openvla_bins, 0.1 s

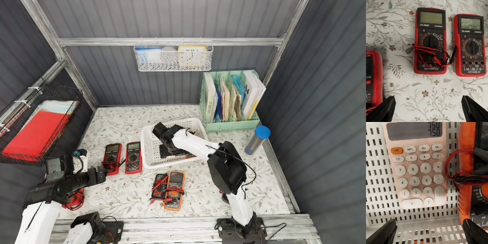R -44 166 808, 3 43 90, 99 -14 4, 87. L -392 233 671, -1 13 99, 98 -20 4, 86. Camera 798, 0 -63 -77

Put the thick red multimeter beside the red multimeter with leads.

148 125 117 131 130 129 255 122 135 124 139 126 124 255
